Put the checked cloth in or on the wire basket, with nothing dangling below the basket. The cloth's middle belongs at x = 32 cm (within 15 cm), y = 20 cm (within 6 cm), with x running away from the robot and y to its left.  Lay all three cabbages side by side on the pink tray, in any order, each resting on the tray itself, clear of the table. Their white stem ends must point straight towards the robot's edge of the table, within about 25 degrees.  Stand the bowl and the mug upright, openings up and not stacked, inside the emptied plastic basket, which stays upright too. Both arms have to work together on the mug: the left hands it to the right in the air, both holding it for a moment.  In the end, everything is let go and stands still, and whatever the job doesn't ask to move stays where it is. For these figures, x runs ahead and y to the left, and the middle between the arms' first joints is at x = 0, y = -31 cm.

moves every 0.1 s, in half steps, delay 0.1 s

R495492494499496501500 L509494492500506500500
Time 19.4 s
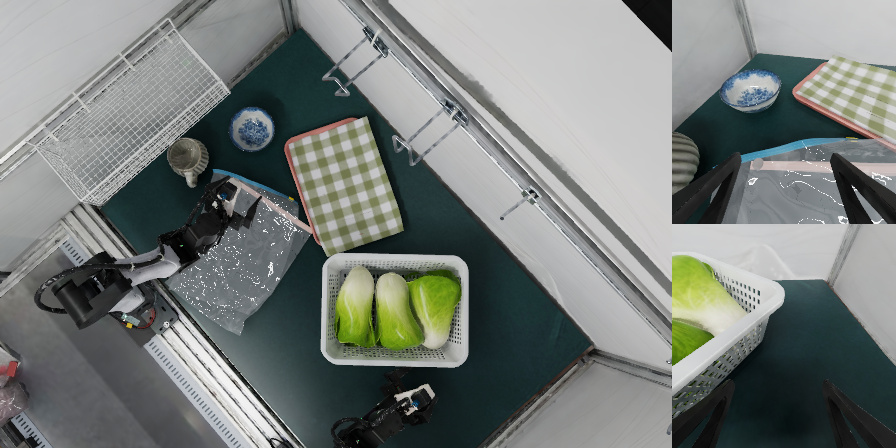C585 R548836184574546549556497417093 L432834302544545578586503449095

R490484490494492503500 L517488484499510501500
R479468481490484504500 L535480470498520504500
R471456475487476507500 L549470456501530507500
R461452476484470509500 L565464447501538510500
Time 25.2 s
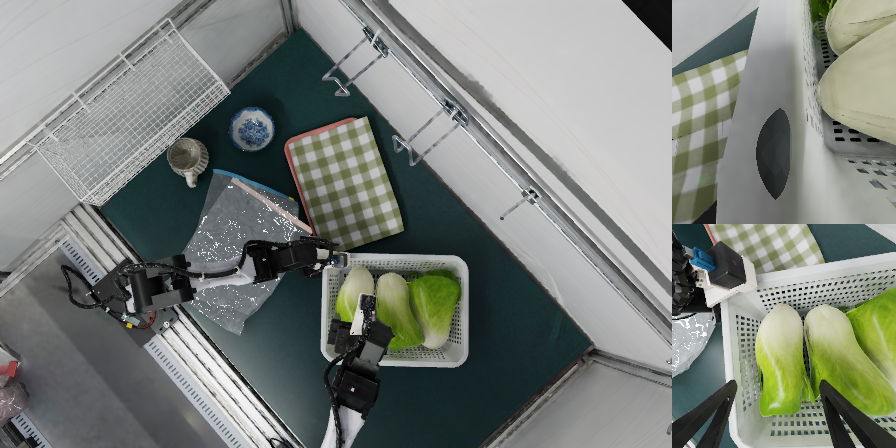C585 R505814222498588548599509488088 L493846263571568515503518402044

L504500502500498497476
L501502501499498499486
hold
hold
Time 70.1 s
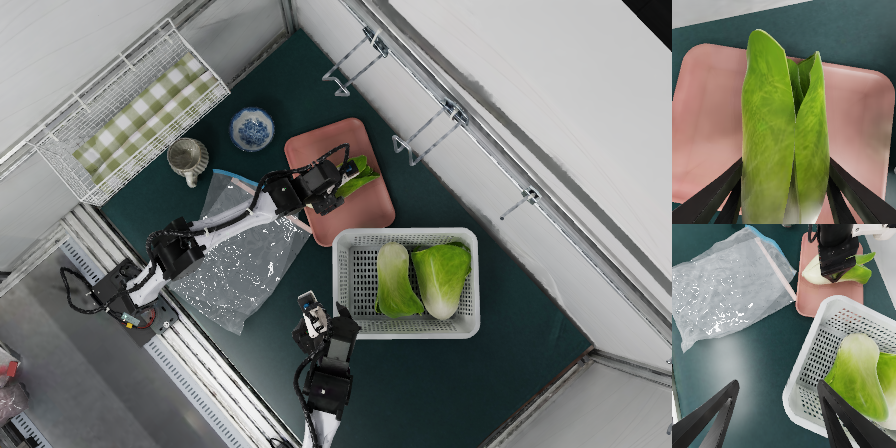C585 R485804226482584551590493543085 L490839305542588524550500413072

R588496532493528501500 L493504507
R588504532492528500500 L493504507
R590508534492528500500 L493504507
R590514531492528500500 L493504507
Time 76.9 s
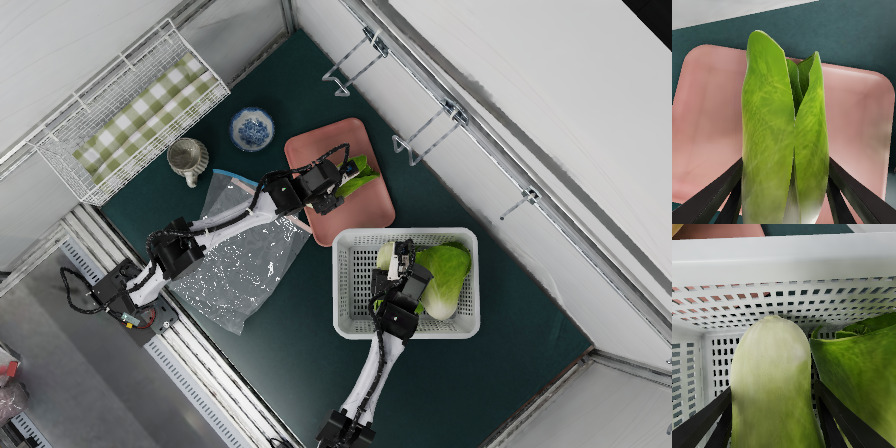C585 R529836251503590544600499496076 L490839305542587524550500414072

R496502498 L493504504
R496502498 L493504504
R496502498 L493504504
L493504504
L491504505
L491504505
L493504504
L493506504
R499482499501500501490 L491504505
R499464499 L493504504
R500430500506500500490 L493504504
R504402502510500499490 L491504505
R513382502514502495490 L491504505
R518372499516504493490 L493504504
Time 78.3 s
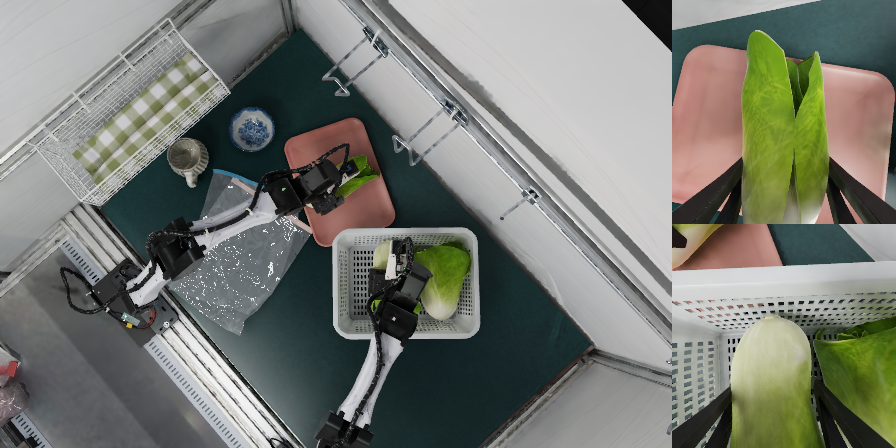C585 R526830251500590545600501498076 L490839305542587524550500414072

R513384490512504492490 L493504504
R506396483509502492490 L491504505
R486414464504496493490 L491504505
R466418449503490492490 L493504504
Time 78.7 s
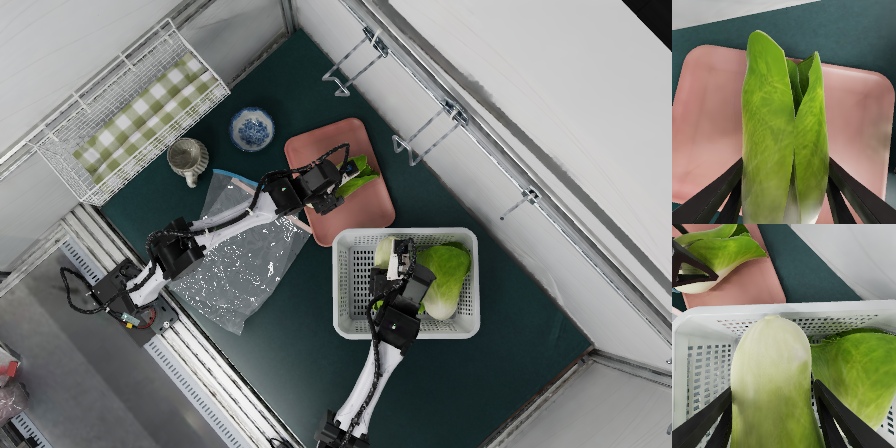C585 R526818252501588548600500498076 L490839305542587524550500414072

R462412448506488489490 L493504504
R456398448510486485490 L493504504
R458398449515484483490 L493504504
R455410443513482482490 L491504505
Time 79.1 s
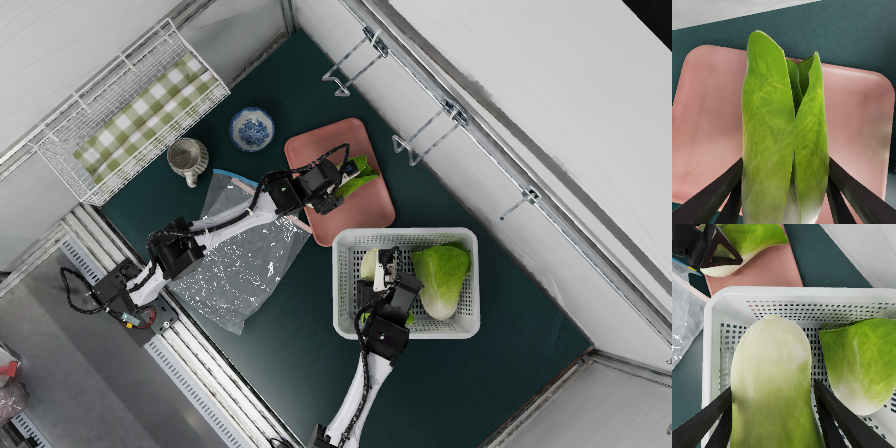C585 R517812244497590543600501505076 L490839305542587524550500414072

R474426461515488483490 L493504504
R474430464517488484490 L493506504
R471434461517486484490 L493504504
R461436449517484484490 L491504505
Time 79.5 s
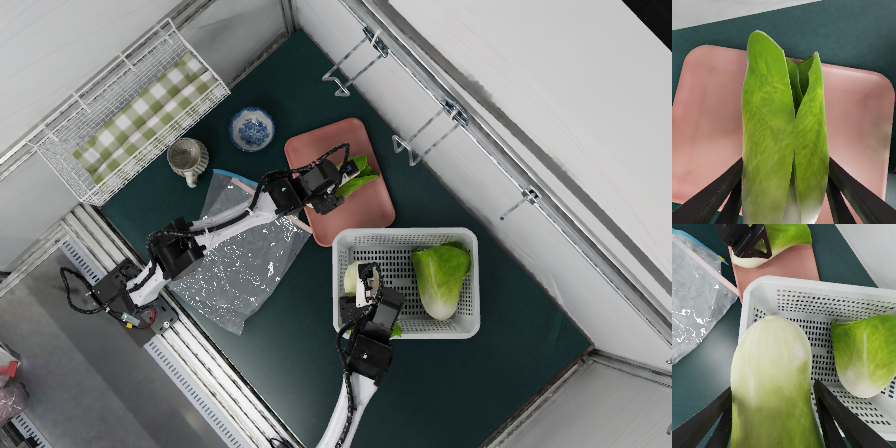C585 R508807236495590543599499513075 L490839305542587524550500414072

R473432465519488482490 L493506504
R471434467520488484490 L493506504
R467444465522488485490 L493504504
R456456451517486486490 L493504504
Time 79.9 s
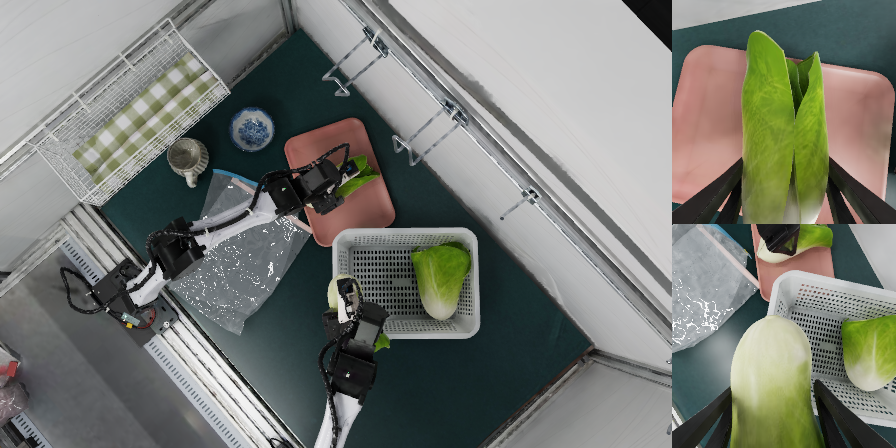C585 R499804229493590544598497522075 L490839305542587524550500414072

R471456464517490486490 L493504504
R471456469519490488490 L493504504
R467468468520490489490 L493504504
R455482455516488491490 L493504504
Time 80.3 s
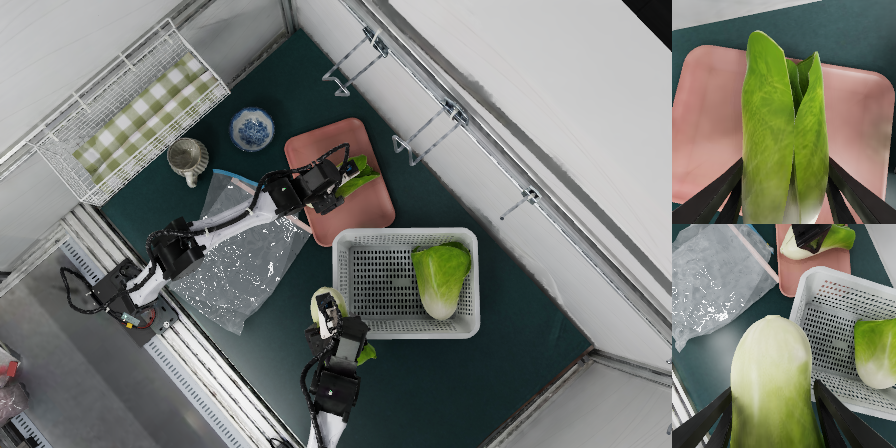C585 R490803221491590544596496529075 L490839305542587524550500414071

R468474469516490491490 L493506504
R472478477517490492490 L491506505
R470490476517490495490 L493504504
R457508463516486496490 L493504504
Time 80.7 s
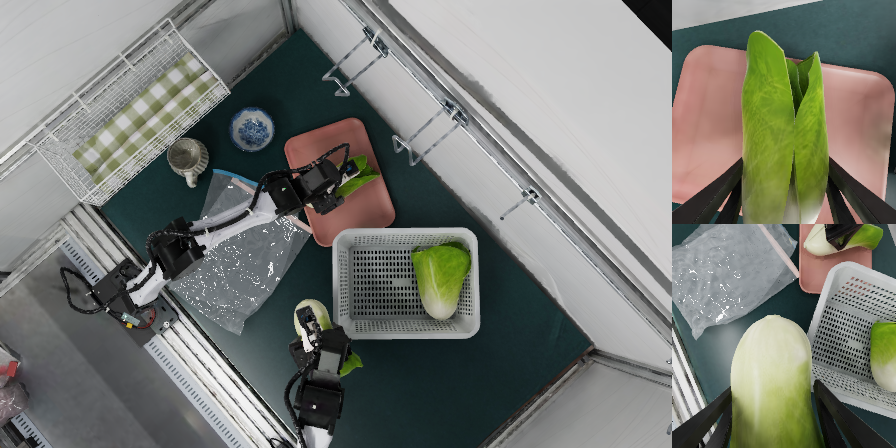C585 R482805214488590543593496536075 L490839305542587524550500414071

R468494475516490496490 L491506505
R472498488521486496490 L493506504
R472508496524482496490 L493506504
R462528489524476496490 L491506505
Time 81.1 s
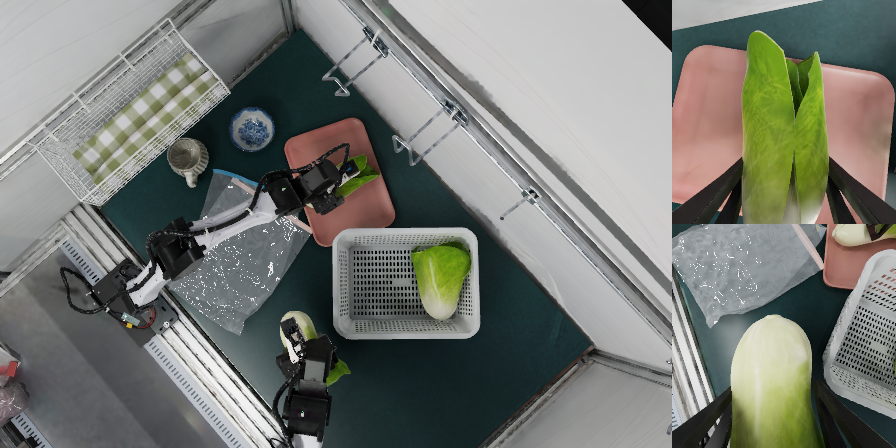C585 R474811208483590540590497543075 L490839305542587524550500414071

R462536495527472497490 L493506504
R470538506531470495490 L493506504
R477536516534470495490 L493504504
R487536524528474495490 L493506504
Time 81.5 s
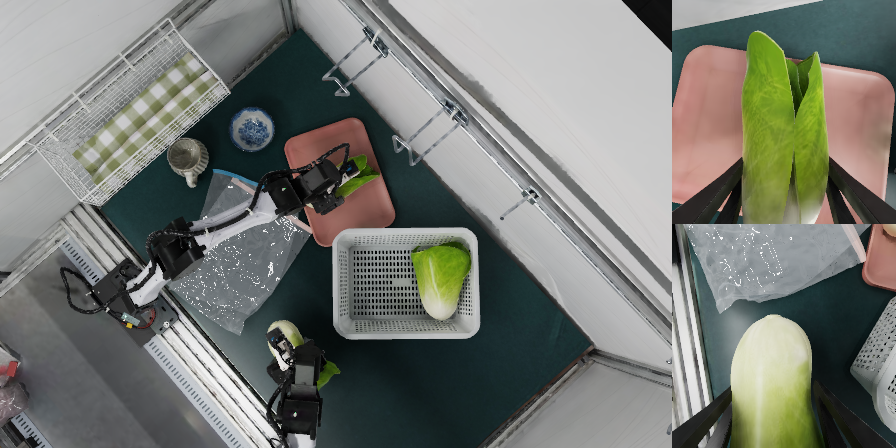C585 R466824202476590538583499556075 L490839305542587524550500414071

R493530528523480498490 L493506504
R499526531517486498490 L493506504
R502518526514492498490 L493506504
R507516519510496496490 L493504504
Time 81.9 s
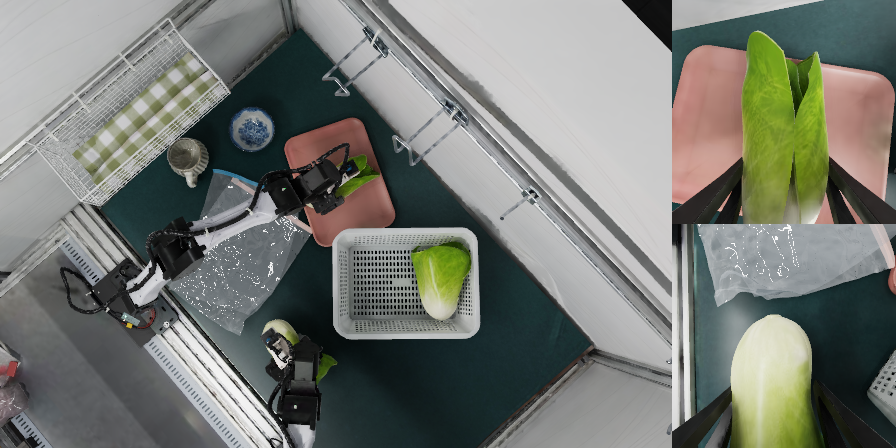C585 R464832203472588537577498564075 L490839305542587524550500414071

R508512517509498497490 L493506504
R509514516506498497490 L493506504
R510512513504498499490 L493506504
R510508510504500499490 L493506504
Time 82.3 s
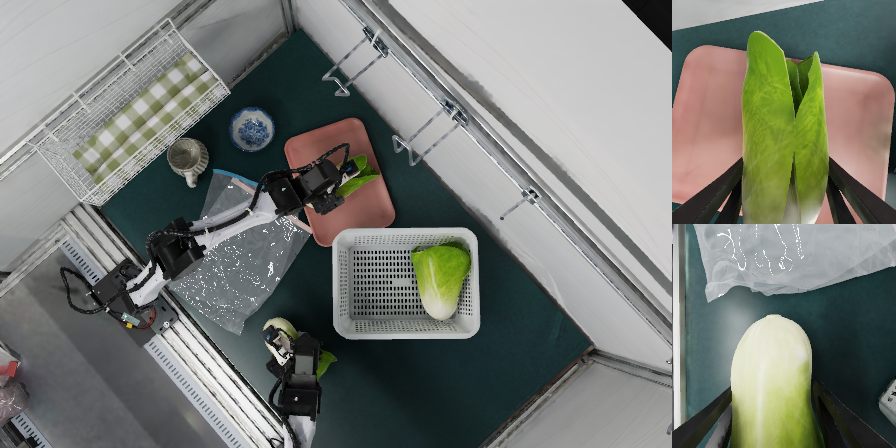C585 R463836203471589535576499565075 L490839305542587524550500414071

R511504512506500497490 L493504504
R511506512504500499490 L493506504
R511510512503500497490 L493506504
R511512512501500499490 L493506504
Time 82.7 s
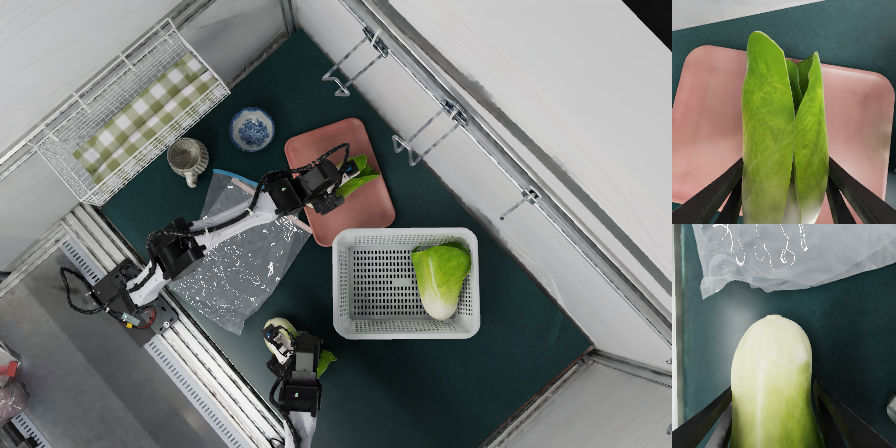C585 R463838204471590533576500565075 L490839305542587524550500414071

R511510509 L493506504
R511508509 L493506504
R513508507 L493506504
R513508507 L493506504
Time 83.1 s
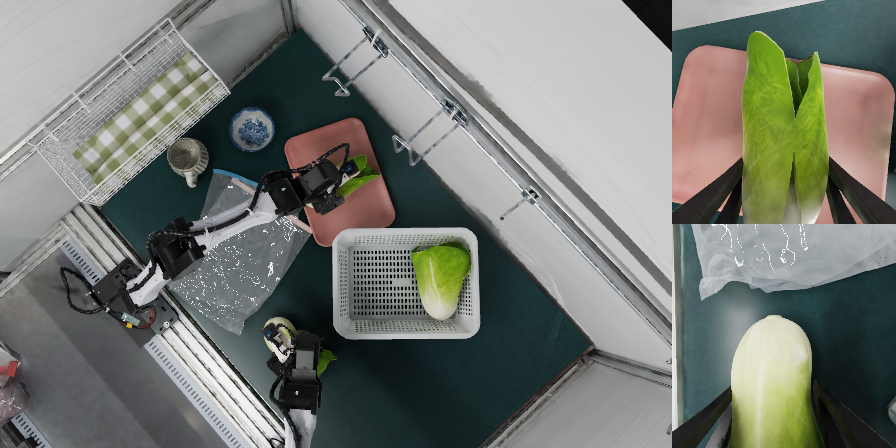C585 R463838204470590533576501565075 L490839305542587524550500414071

R513508507 L493506504
R513508507 L493506504
R511508506 L493506504
R511508506 L491506505
R511508506 L493506504
R513508507 L493506504
R513508507 L493506504
R511508506 L493506504
R511508506 L493506504
R507506504501502499520 L494502503500500503524
R501502501499500499520 L497498503500500500524
R501502501500500497517 L497498503500498500521
R504496502 L497492494
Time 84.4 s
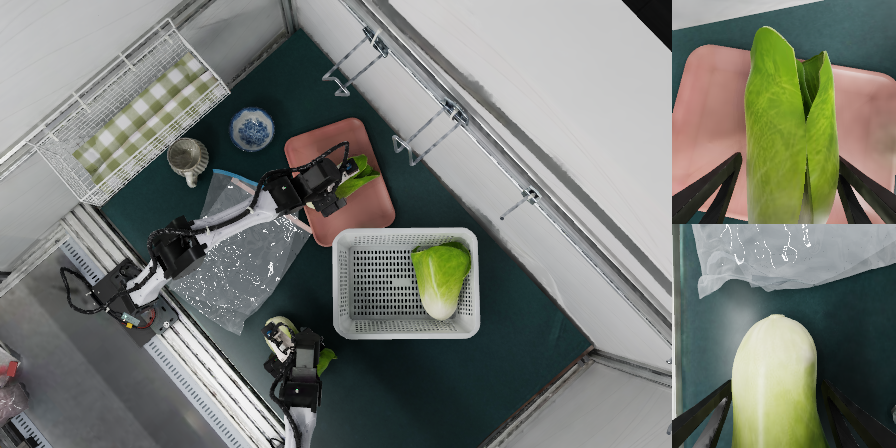C585 R463839204470590531575502566093 L490840307542587525551500414093

R506494503 L497490491
R506494503 L496490490
R510482499 L488472481
R514468495 L481454477
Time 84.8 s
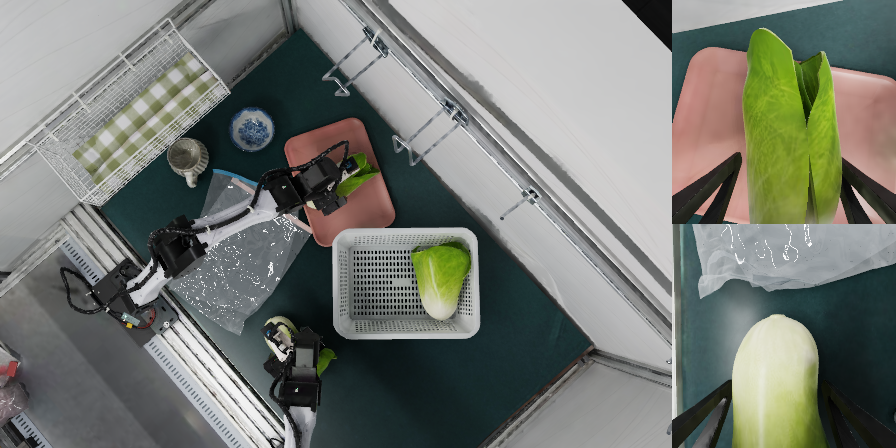C585 R463840204470590531575502566093 L490840308543587526551500414093

R520440486 L466422469
R529414478 L452388460
R540394479507504499500 L448376450499508501500
R547388480509506497500 L454380442497516500500
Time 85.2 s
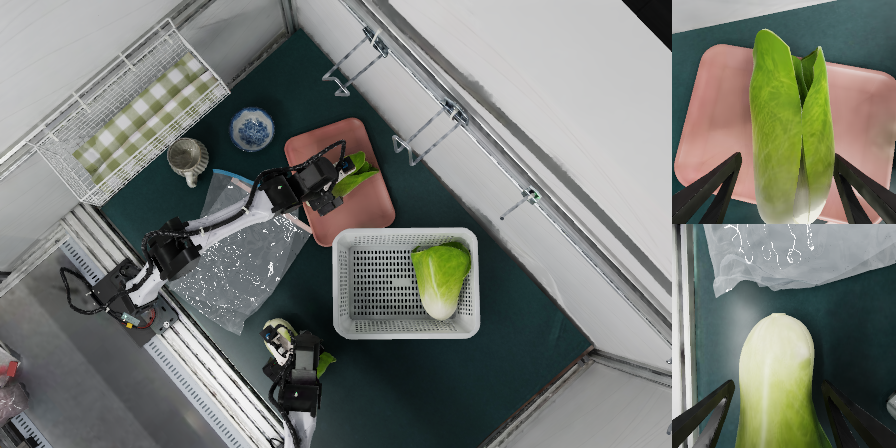C585 R463834202470591530575503566093 L486834307540588527553502415093

R559402483504510496500 L464406421494530500500
R565414488503512494500 L468436404491540503500
R560434491500512494500 L473456404490540504500
R567442498503514494500 L481458398490546501500
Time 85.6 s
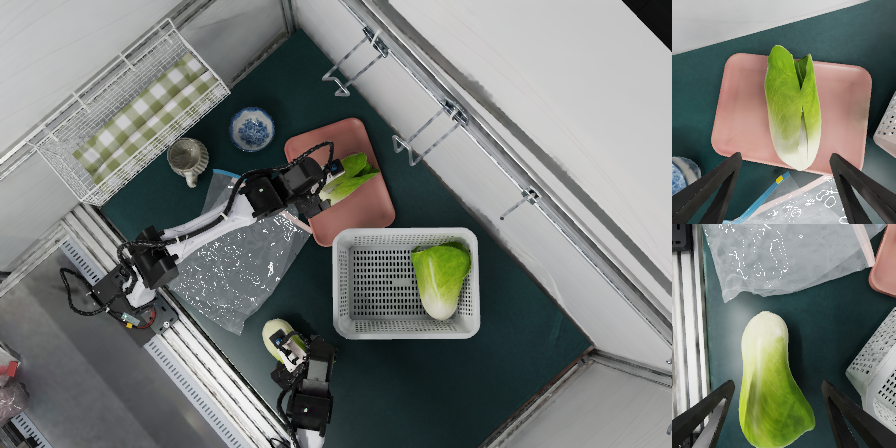C585 R471820202473590534578501562093 L480823303539588526547505412093

R572448504504518493500 L485452393492548497500
R582450511504520493500 L485448388490550495500
R589456518504520493500 L488444377490554493500
R593464520503520492500 L490446370490554493500
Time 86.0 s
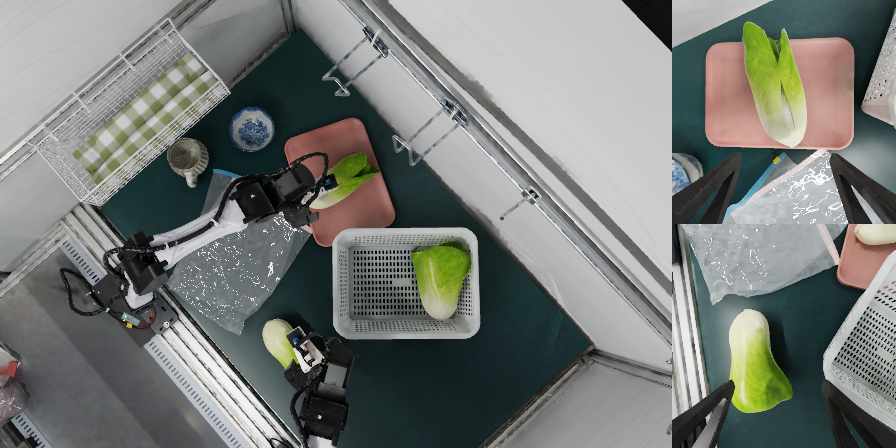C585 R481812204477590537584499555093 L475822295539590519533505406093

R593468520503520492500 L487452367489554494500
R594470521504520493500 L484456364489554494500
R598472523506520492500 L482460361489554494500
R600474524507520493500 L477462362489552494500
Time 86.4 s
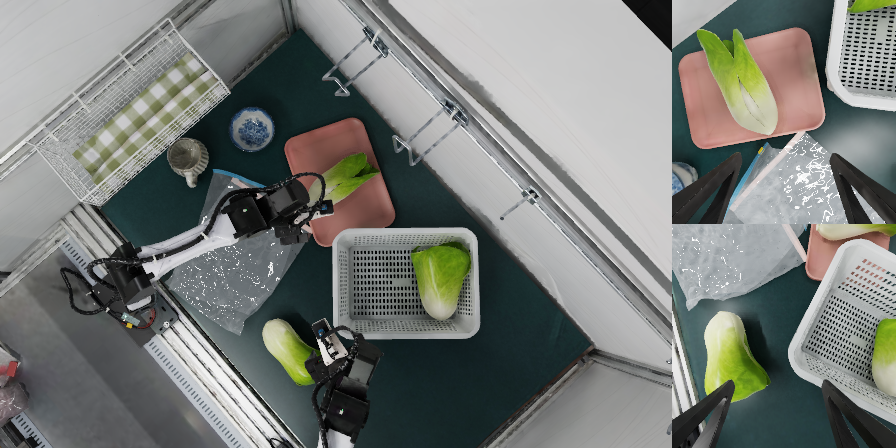C585 R493808209481590540589498546093 L473820283541591510513505401093

R600478524507518493500 L477462362487552493500
R598480526507518493500 L476462363487552493500
R597480524507518493500 L474466365487552493500
R597482524507518493500 L473468363487552493500
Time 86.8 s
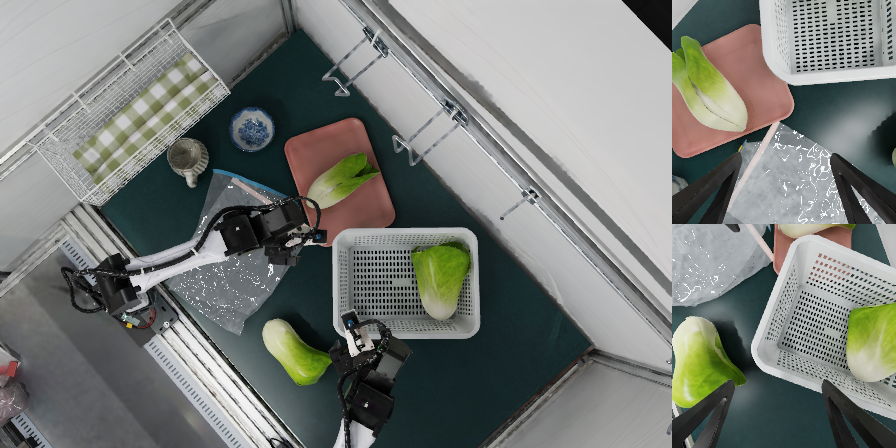C585 R507807214487589543593496537093 L470819269541591501494504400093

R600484524509520495500 L470470363487552493500
R600486524509520495500 L469472367486552491500
R601492523509520495500 L467472369486552491500
R601494523510522493500 L466474367486552491500
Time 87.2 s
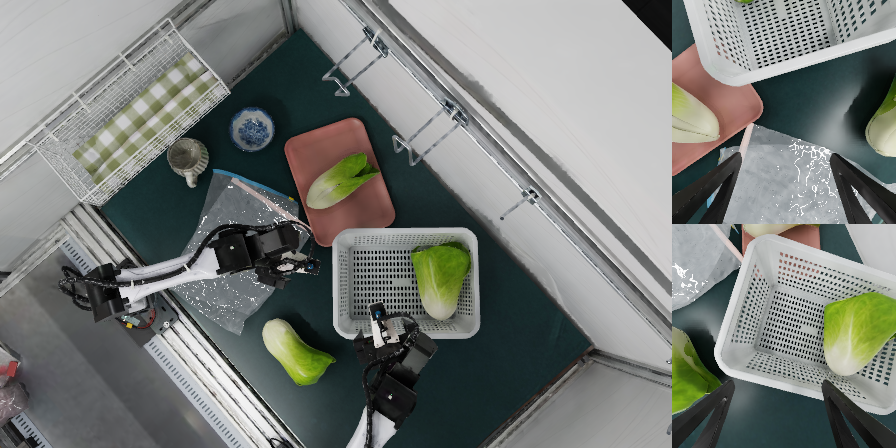C585 R521807219491588546596494528093 L467819255540591493474503403093

R600496521510522493500 L464476369485550492500
R604500523510522490500 L462478366485550492500
R608502525512522489500 L460478367485550492500
R608504522510522488500 L460478370485550492500
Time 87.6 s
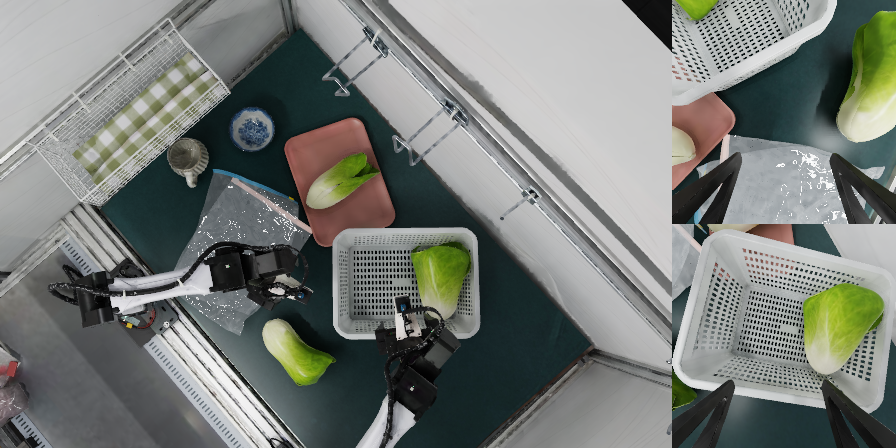C585 R533810223496588548598494520093 L464819241537591484456503410093

R583496512509518489500 L468476399485538492500
R575494509507516487500 L470476407485534492500
R572494506506514486500 L470478413485532492500
R575494507508514485500 L470478410485534492500
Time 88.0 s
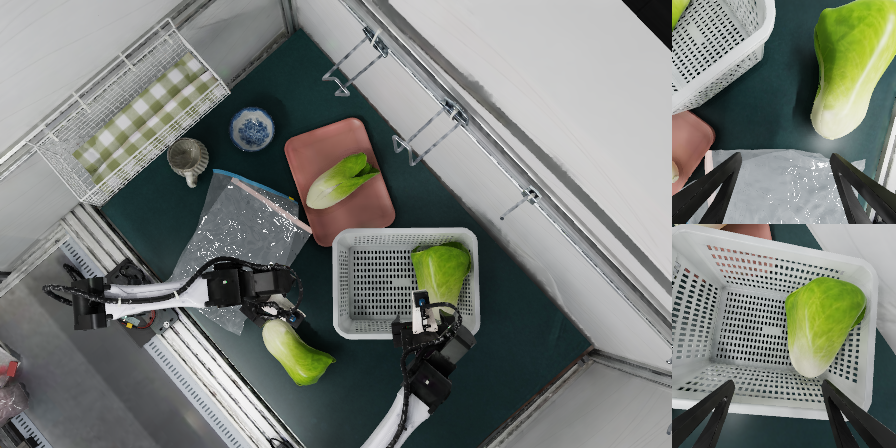C585 R541813226499587549599493515093 L461820231535591479443502418093

R575500504505514485500 L472476411485532492500
R569498498503514486500 L473474421485528492500
R561490500503512486500 L475474433485524492500
R554488499506512486500 L475474438485522492500
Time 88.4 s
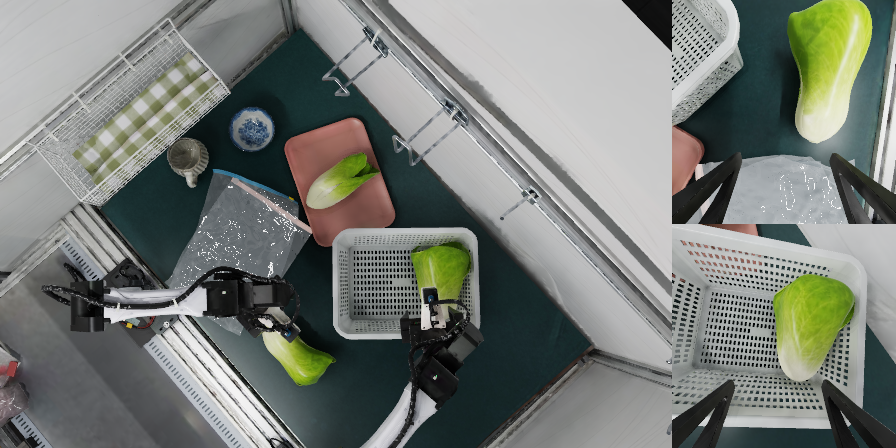C585 R547816227502587550599491512093 L460821225533591475436502424093

R552488497506512486500 L476474440485522492500
R554492496503512486500 L476474437483522494500
R557496493502512487500 L475474436483522494500
R557500493502512487500 L475474436483522494500
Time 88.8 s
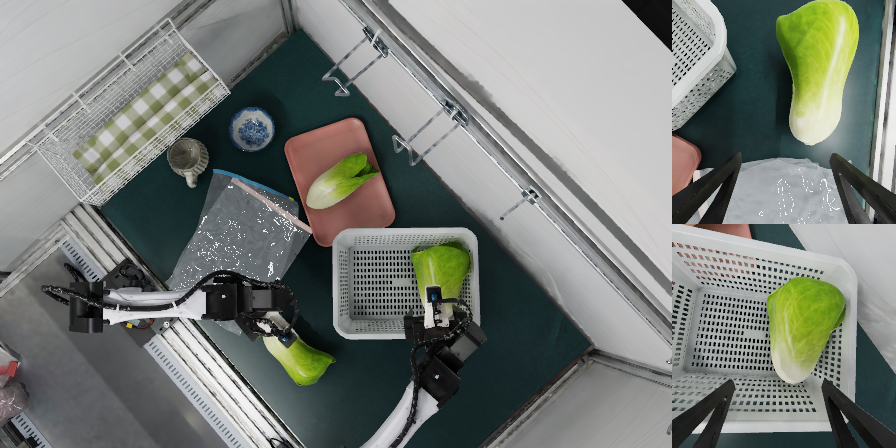C585 R549816228504586551599489511093 L459822222532591474433503426093

R551494493503512489500 L475474441485520495500
R545486493505510487500 L476472448485516495500
R543482493505510487500 L477472453485514495500
R540484493503510489500 L479472454485514495500
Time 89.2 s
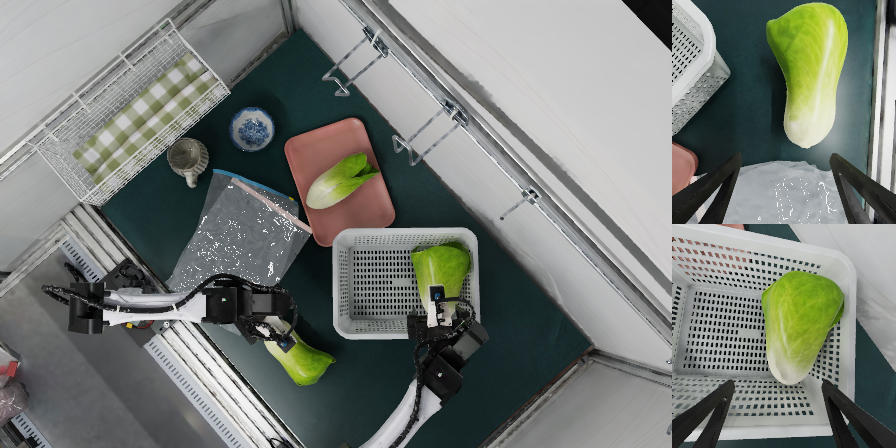C585 R551818229505586550599488510093 L459822220532591473430503428093

R538484491503510489500 L477472455485514495500
R538484491503510489500 L477472455485514495500
R534484493503508492500 L479474460485512495500
R523486495502506493500 L484484471487508498500
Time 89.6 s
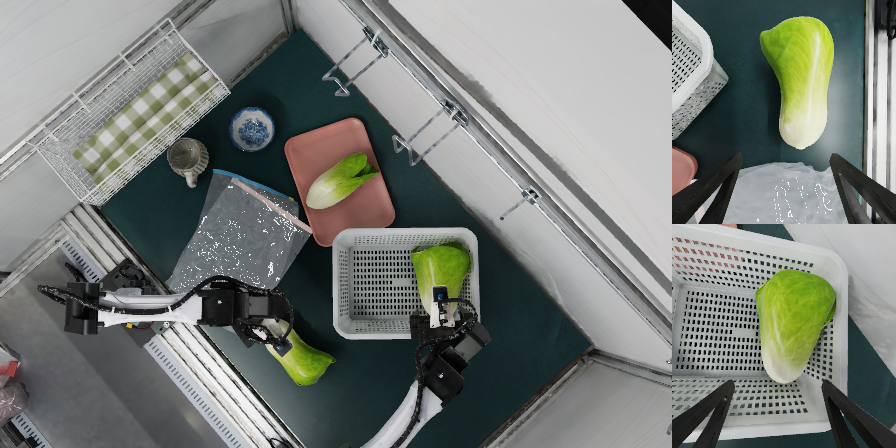C585 R554817228509586550599486508093 L458820217533589470428503430093

R511488500 L489496483491506503500
R500496503 L495504491496502504500
L497504497
R496498501 L500504500
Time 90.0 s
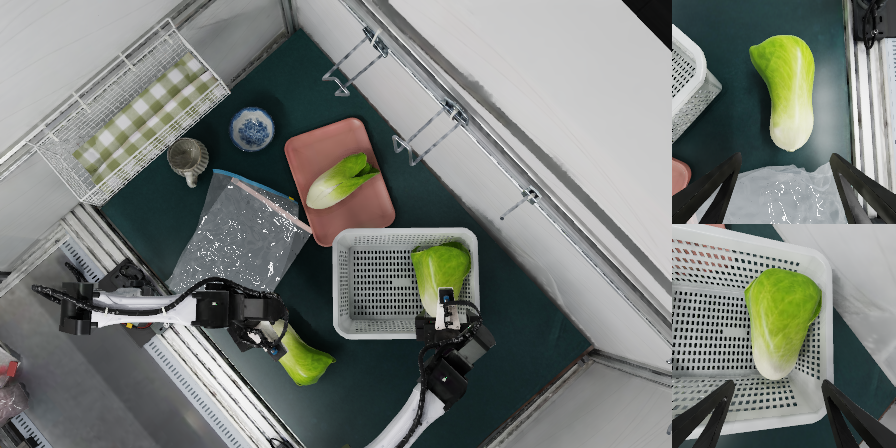C585 R557816227512585551598483505093 L456818214533588465426500432093

L501504501
L501504501
L501504501
L501504501
L501504501
L501504501
L501504501
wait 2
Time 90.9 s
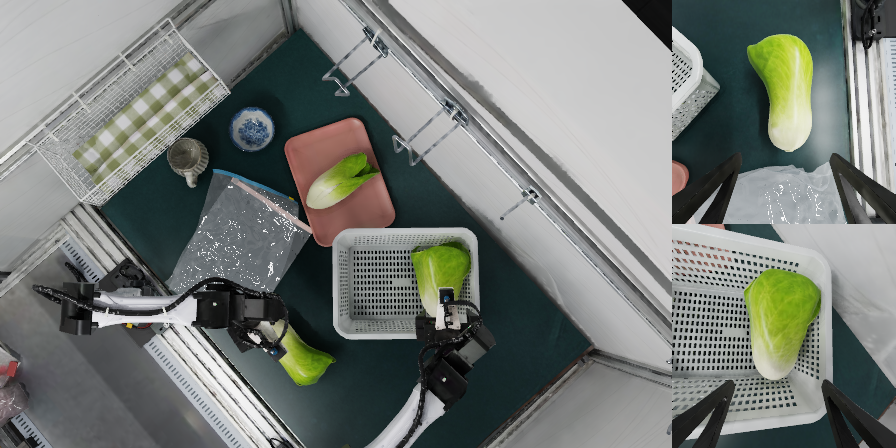C585 R557816227512585551598483505093 L456818214532588464426499433093

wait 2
R496516504501504501500 L507516493501502499500
R494530508501510501500 L513532482
R494554517501516501500 L521556470501506499500
R492564524501520501500 L527568464
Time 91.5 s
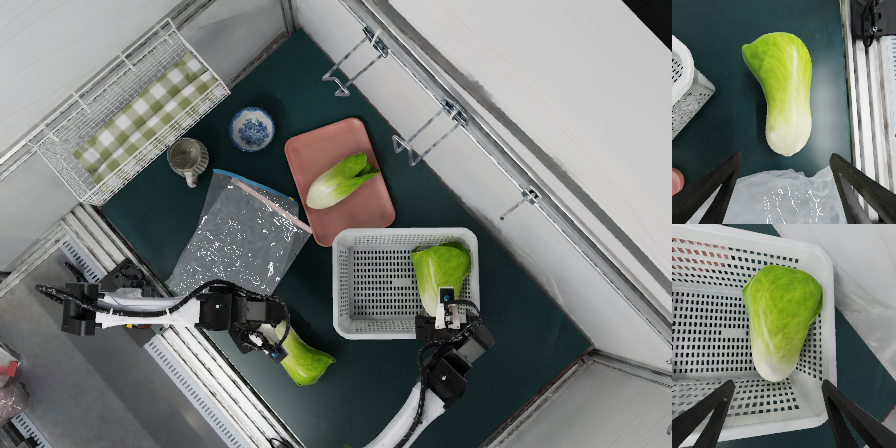C585 R557819227512586550599485502093 L456821212531588464425499434093

R498546527504518496500 L529554473502504496500
R506542533506516495500 L535548476502500493500
R513542532504512496500 L537540481500498492500
R515542527503508497500 L533538483500498492500
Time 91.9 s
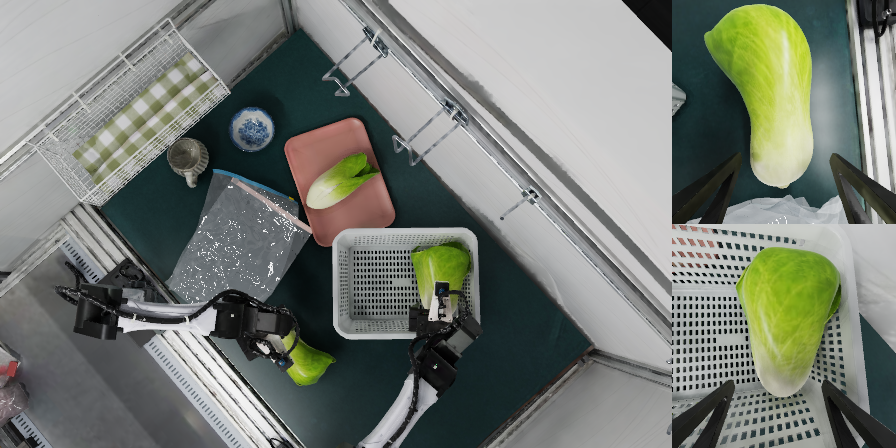C585 R555826231515586549599485495093 L459832206528589463423498437093

R512556524 L527534488500498494500
R509554524 L524526491500496494500
R509542527 L520520492500496494500
R509532527 L516518493
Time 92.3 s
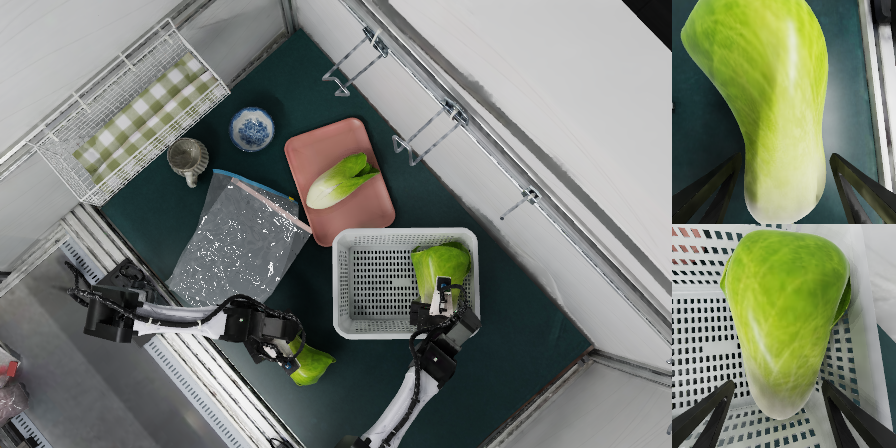C585 R556832233516586549599486493093 L462838204529588463423499437093

R508520523503502494500 L513510496
R507518519503502494500 L510506499
R507520519 L507502502
R505528517 L506502503
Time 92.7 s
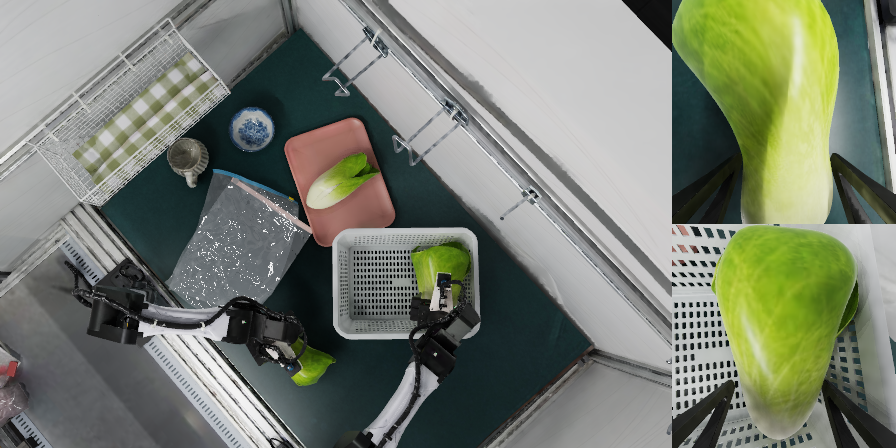C585 R557834235517585550599485492093 L463839203530588463423499436093

R505534517 L503502503
R505530517 L503502503
R505522514 L501504501
R504512513 L501502501
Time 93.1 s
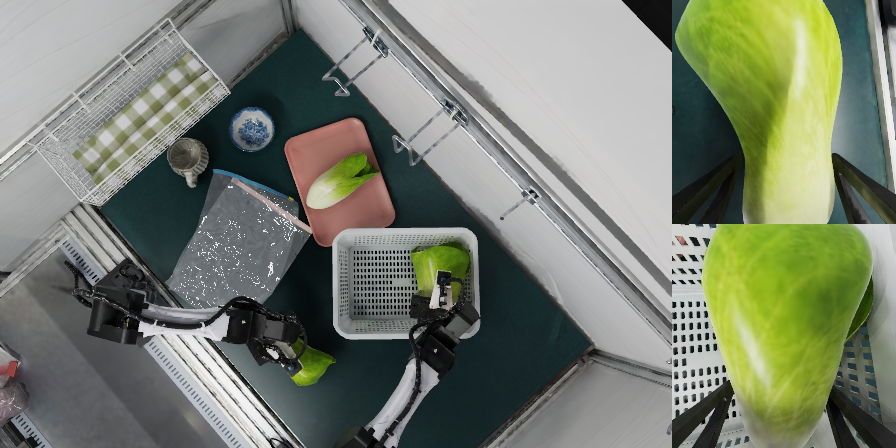C585 R558837236517586549599485492093 L463839203531588463423500436093

R502510511
R502510511
R502510511500500497460 L500500500500500500460
R501510507500500497460 L500500500500500500460
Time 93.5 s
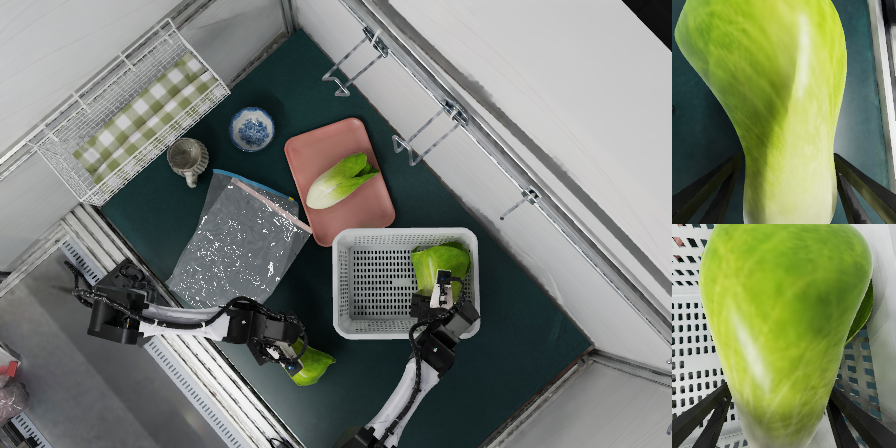C585 R558837237518585549598484492088 L464840203531588464424500435086

R498510504500500500460 L499500501500500500460
R500510503500500500460 L499500501500500500460
R500508503500500500460 L499500501500502500460
R499508501 L500500500500502500460
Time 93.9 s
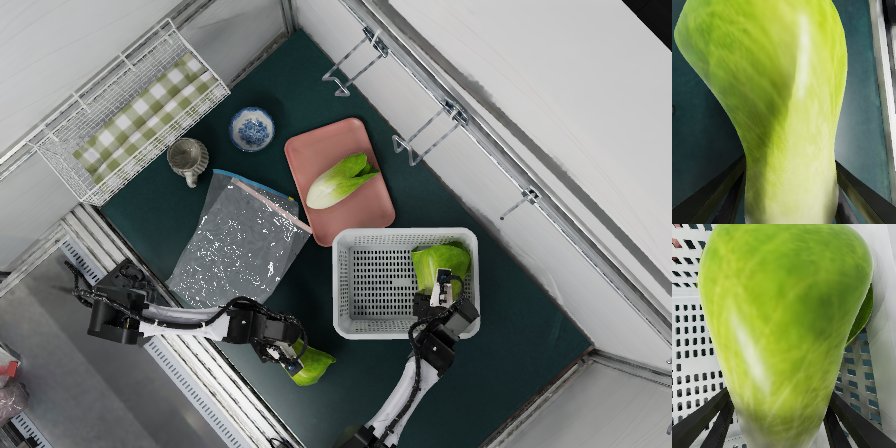C585 R558837238518585549598484492082 L464840203531588464424500435075

R499508501 L499500501
R499508501 L499500501
R500508500 L500498500
R500506500 L499498499
R500506500
R500506500
R499506499
R499506499
R499506499
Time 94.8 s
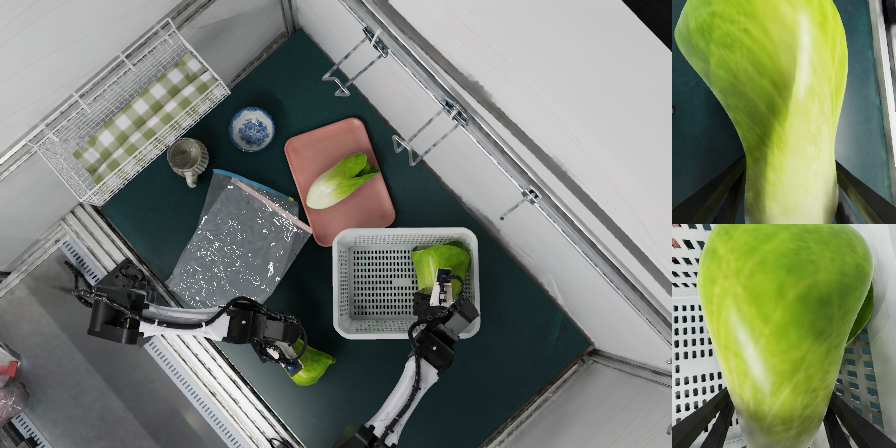C585 R558838238519585550598483492082 L464840203531588464423501436075

R499504499
R499504499
R499504499
R499504499
R499504499
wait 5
L503480500
L501460499
L500432500499498499490
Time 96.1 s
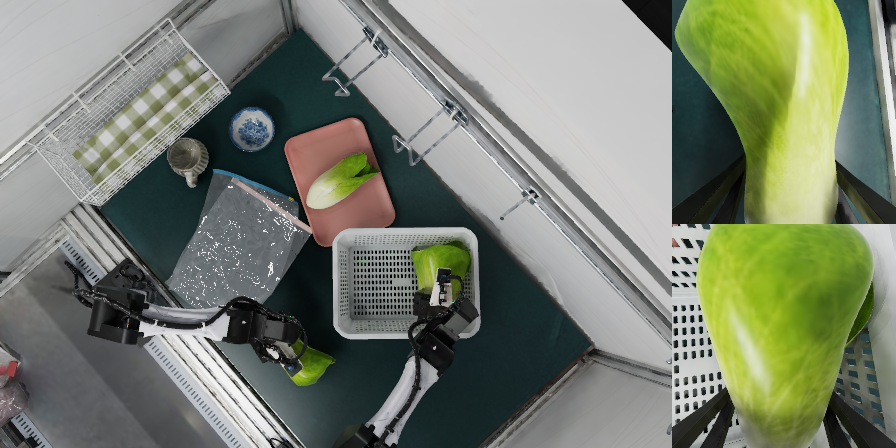C585 R558838238519585550598483491082 L463839203530588464423500436075

L500408503499498493490
L501400504499496490490
L495394513498494483490
L488400522498490483490
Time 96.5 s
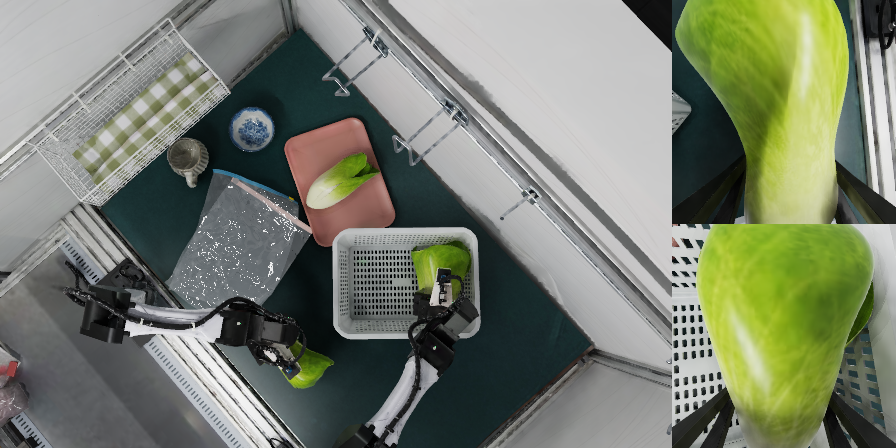C585 R558838238519585550598483491082 L463829203530588464423500436075

L481402529496488481490
L489422527499488484490
R496488498501498499490 L495426538498482483490
R493476498503498497490 L494428549498478480490
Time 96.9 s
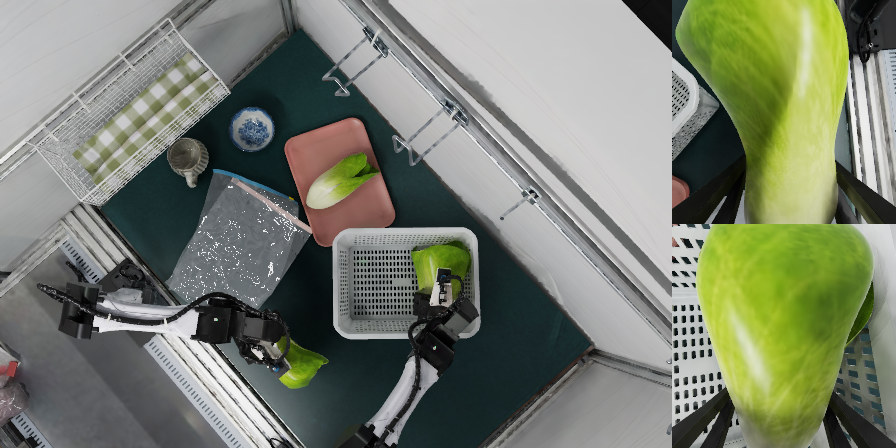C585 R558838238519585550598483491081 L459817206537586464425504434075

R492462497504500496490 L494418563496474476490
R492462497504500496490 L496434548499480479490
R487440495509500495490 L498448554499478484490
R483416494512500492490 L501464565500476489490
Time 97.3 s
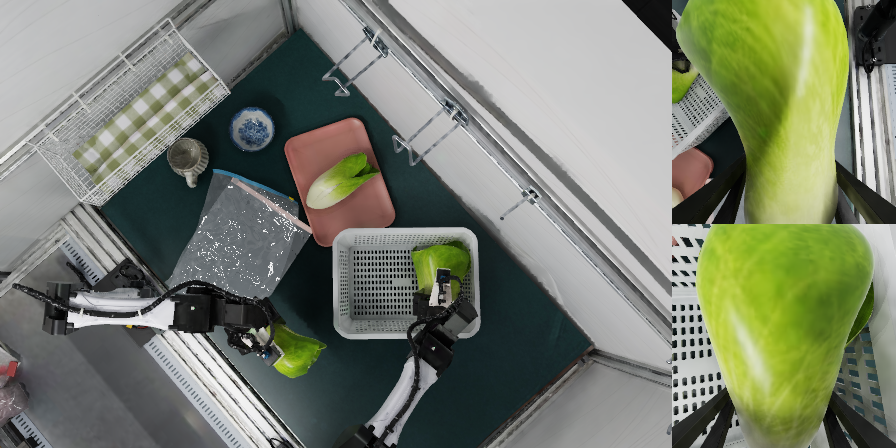C585 R558838238520584550598482491081 L458807214548581467433510427075

R480394494514500489490 L504460586499468487490
R480396494513498493490 L505458564500476486490
R480378497516498491490 L509456563499476487490
R487360498522500488490 L513460570499476487490
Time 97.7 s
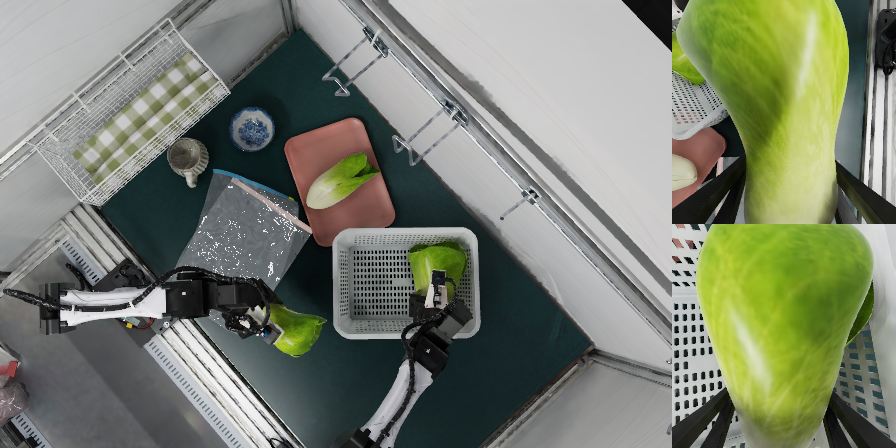C585 R555837237520584551598481492081 L457804225553581473442511419075

R490342495525502485490 L520458591499470487490
R496350498525502485490 L518462566500478489490
R500366500523502487490 L517468536499488490490
R490376495519504488490 L519476540499486493490
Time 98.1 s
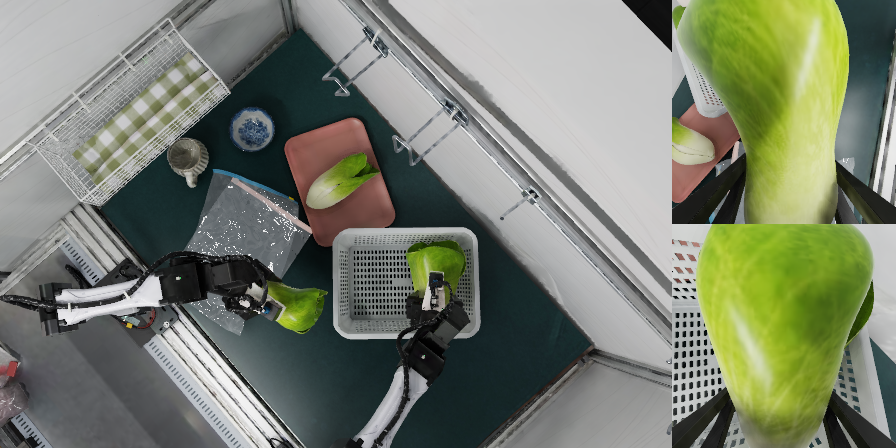C585 R554829237522581554597479491081 L458801236557580481453512412075

R478376491517506489490 L521480566497480494490
R471362489519508488490 L524478590499472493490
R478362491522506488490 L522476573499478493490
R464362485520510489490 L521478569499480493490
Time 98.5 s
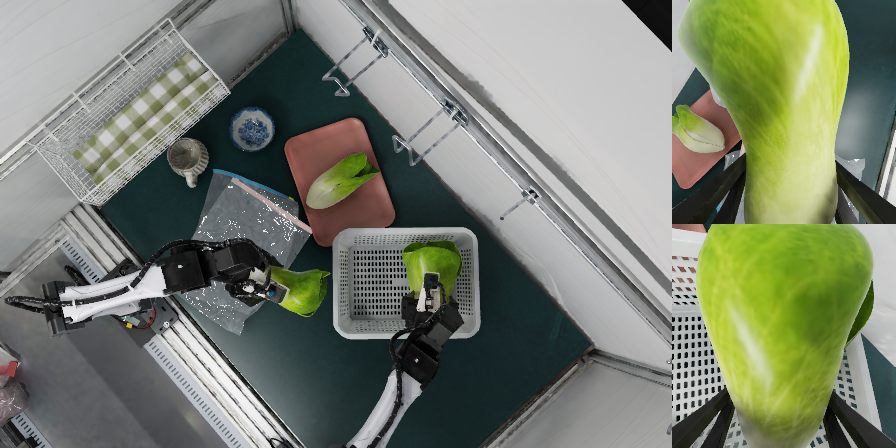C585 R550824237524580555597478490081 L459800246558580485462511408075

R450372476516516491490 L522478573499478493490
R433376470514520492490 L524480590499474493490
R446382477514516492490 L520482571499478493490
R449388472516520493490 L522484570500478492490
